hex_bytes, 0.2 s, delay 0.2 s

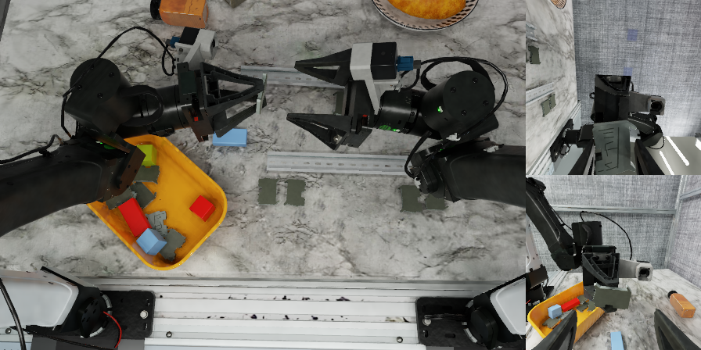R 23 492 268, -98 -13 16, 16 -1 99, 68. L -36 501 271, 99 -2 15, -3 -100 4, 35. Camera 712, -5 95 30, 100 5 0

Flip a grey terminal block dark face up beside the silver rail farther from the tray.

80C7F280580E80A7F63F47FE7F97FD81080B7F3C13
